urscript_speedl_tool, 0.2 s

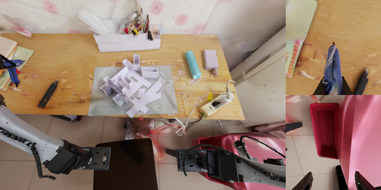R 516 733 -90, 10 99 5, 99 -10 2, 72. L -626 426 341, -3 88 47, 99 -5 16, 25. Camera 1291, -1 92 40, 100 1 0

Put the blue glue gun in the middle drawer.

speedl(in_tool([0.053, 0.037, -0.043, 0.07, 0.22, 0.19]), a=5) # right
rq_move(57) # right
speedl(in_tool([0.004, 0.109, -0.019, -0.13, -0.11, -0.08]), a=5) # left
rq_move(255) # left
